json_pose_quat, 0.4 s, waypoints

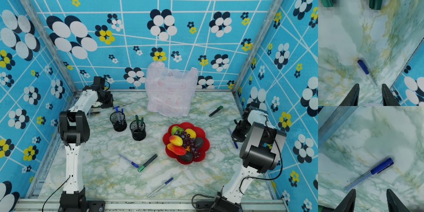R 346 -466 53, 10 -2 -99, -80 59 -9, 45. L 584 267 58, 41 -19 -89, 91 14 39, 33. Camera -112 -46 885, 63 1 -77, 1 -100 -1
{"right": {"position": [0.346, -0.466, 0.053], "rotation": [0.039, -0.452, 0.891, -0.032], "gripper": 0.045}, "left": {"position": [0.584, 0.267, 0.058], "rotation": [0.221, 0.652, 0.722, 0.070], "gripper": 0.033}}

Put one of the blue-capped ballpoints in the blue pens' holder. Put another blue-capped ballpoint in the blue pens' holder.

{"right": {"position": [0.332, -0.471, 0.046], "rotation": [-0.001, -0.407, 0.913, 0.002]}, "left": {"position": [0.582, 0.260, 0.049], "rotation": [0.201, 0.633, 0.745, 0.055], "gripper": 0.032}}
